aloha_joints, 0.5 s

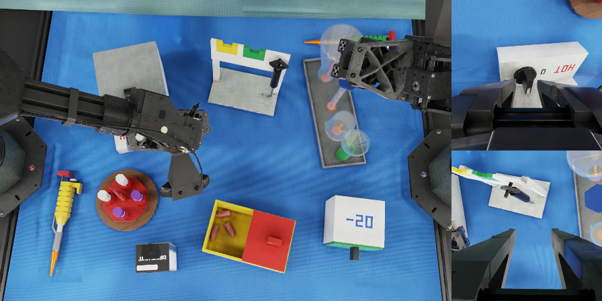R joints 5 -25 22 -37 78 101, 100 -179 311, 57 30 -77, 4 -94 -33, 28. L joints 2 22 16 20 76 66, 84 137 51, 33 39 -86, -35 90 27, 26. Camera -180 4 819, 27 0 -96, 3 -100 1
[0.043, 0.376, 0.285, 0.356, 1.334, 1.154, 0.39, 0.081, -0.434, 0.382, -0.646, 1.356, 1.758, 0.42]

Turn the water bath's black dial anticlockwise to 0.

[0.047, 0.378, 0.287, 0.357, 1.332, 1.144, 0.28, 0.081, -0.434, 0.382, -0.646, 1.356, 1.758, 0.42]
